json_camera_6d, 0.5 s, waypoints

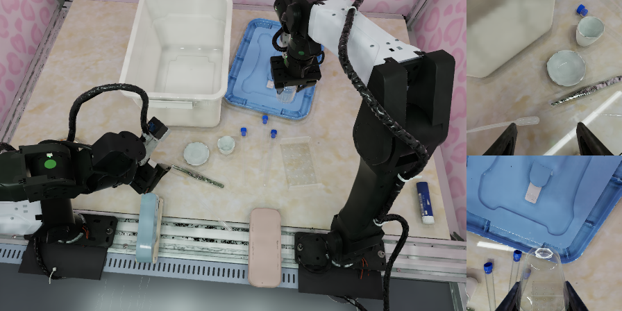R 134 -163 727, -1 33 95, 99 -11 5, 44. L -174 11 675, 38 -13 92, 75 62 -22, 62. Camera 704, 0 -41 -91
{"right": {"position": [0.134, -0.163, 0.727], "rotation": [-0.116, -0.939, 0.323, 0.993, -0.105, 0.050], "gripper": 0.044}, "left": {"position": [-0.174, 0.011, 0.675], "rotation": [0.539, -0.774, -0.333, 0.753, 0.620, -0.222], "gripper": 0.062}}

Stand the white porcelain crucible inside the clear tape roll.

{"right": {"position": [0.164, -0.213, 0.759], "rotation": [-0.177, -0.951, 0.256, 0.984, -0.162, 0.078], "gripper": 0.000}, "left": {"position": [-0.061, -0.009, 0.699], "rotation": [0.619, -0.682, -0.389, 0.601, 0.731, -0.323], "gripper": 0.061}}
